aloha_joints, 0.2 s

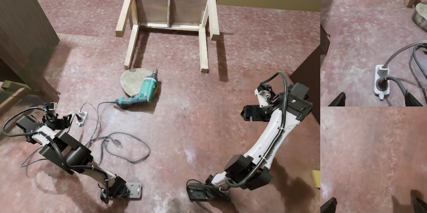R joints -40 90 111 -89 -17 -37, 275 -383 313, 47 0 -88, 2 -100 1, 92. L joints 60 110 80 -23 52 45, 344 555 157, 86 -6 -50, -6 -100 3, 71. Camera -103 28 943, 55 0 -84, 1 -100 1
[1.045, 1.926, 1.395, -0.406, 0.903, 0.779, 0.78, -0.693, 1.573, 1.930, -1.550, -0.297, -0.651, 1.00]

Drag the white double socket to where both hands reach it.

[1.081, 2.045, 1.402, -0.236, 1.030, 0.775, 0.74, -0.693, 1.573, 1.930, -1.550, -0.297, -0.651, 1.00]
